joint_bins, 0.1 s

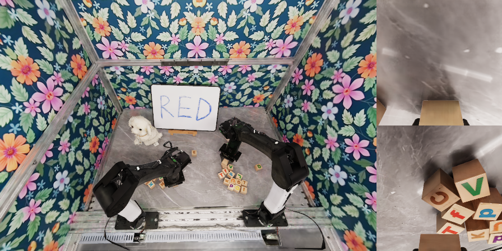R joints 25 104 77 -70 -12 63, 260 -148 92, -19 13 -97, -61 -79 1, 29. L joints -45 90 47 -46 0 -62, 170 133 24, -1 0 -100, 28 -96 -1, 29. Camera -100 61 875, 62 -1 -79, -2 -100 0

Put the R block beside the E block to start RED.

134 125 126 133 134 135 0 128 124 136 116 128 128 0
